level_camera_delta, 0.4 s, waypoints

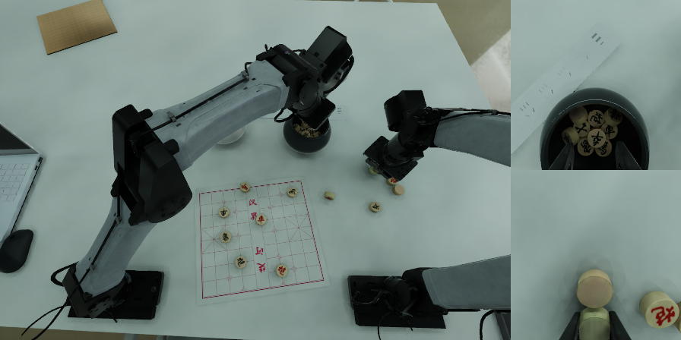R 331 542 238, 15 98 11, 65 -1 -76, 25. L 148 447 349, 40 85 35, 67 -1 -74, 36. Camera 561, -1 92 40, 100 1 0

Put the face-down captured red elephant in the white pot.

R478454495506481530489 L448459450487484485499
